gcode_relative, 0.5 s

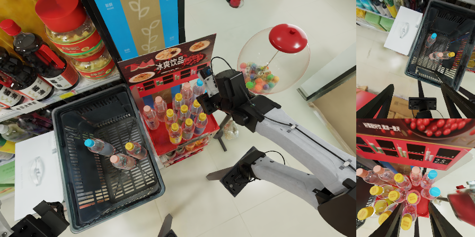R 309 -273 276, 69 -10 -72, -15 -99 -1, 50. L 276 280 424, 44 2 -90, 3 -100 0, 92. Camera 140 3 830, 28 -24 -93, -66 -75 0

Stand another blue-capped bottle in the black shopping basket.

T1 G91 G1 X-1.8 Y-33.8 Z-15.8 A0.0 B0.4 C-6.2 S50.2
